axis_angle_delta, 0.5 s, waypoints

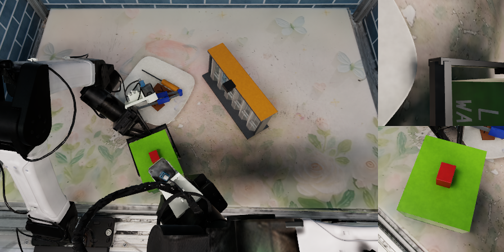R 84 35 208, 55 44 -71, 66 -75 5, 54. L 263 143 40, -38 -73 -57, -61 -27 75, 39. Camera 14 -2 709, 38 3 -93, 3 -100 -3

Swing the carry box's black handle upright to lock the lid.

right position: 0.0 -0.8 1.2; rotation: 0.42 -0.89 0.17 2.0; gripper: 5.5
left gripper: 4.0
